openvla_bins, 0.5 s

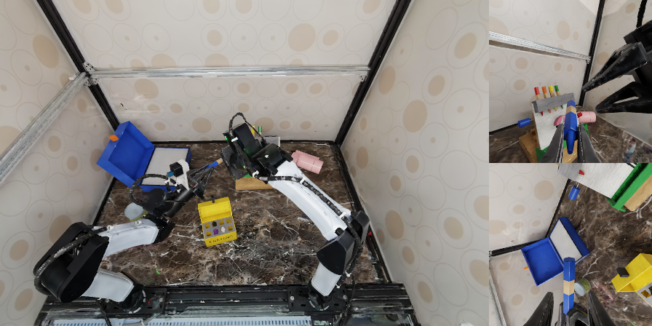R -55 -11 743, -42 -4 91, 42 88 23, 34. L -122 20 753, 66 -71 24, 69 45 -57, 13. Camera 897, 0 -64 -77

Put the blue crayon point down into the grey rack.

120 128 141 128 128 128 93 128 128 128 128 128 128 0
